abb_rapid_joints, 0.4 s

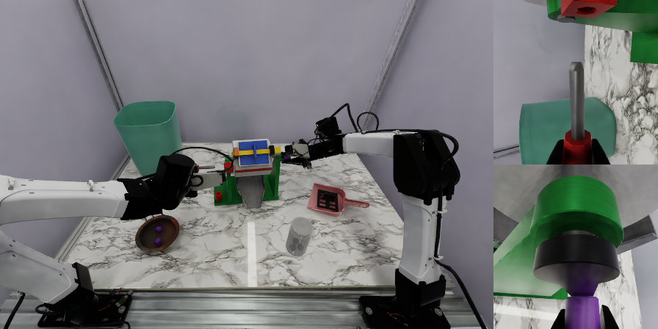R joints 16 119 88 -18 -49 -81, 462 -142 137, 22 85 -48, 82 11 57, 23. L joints -51 80 45 7 -42 66, 331 169 195, 94 -9 -33, -33 -3 -94, 18. Camera -176 7 636, 77 -1 -64, 0 -100 1
T_ROB_R: MoveAbsJ [15.7,119.3,88.2,-17.8,-49.5,-80.9], vmax, fine, tool0;
T_ROB_R: g_MoveTo 22.9;
T_ROB_L: MoveAbsJ [-51.3,80.1,44.9,7.4,-41.9,66.2], vmax, fine, tool0;
T_ROB_L: g_MoveTo 18.2;

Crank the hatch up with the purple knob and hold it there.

T_ROB_R: MoveAbsJ [15.9,119.9,85.2,-17.7,-46.6,-80.5], vmax, fine, tool0;
T_ROB_R: g_MoveTo 18.1;
T_ROB_L: MoveAbsJ [-51.3,79.9,44.5,6.7,-41.6,66.0], vmax, fine, tool0;
T_ROB_L: g_MoveTo 0.0;
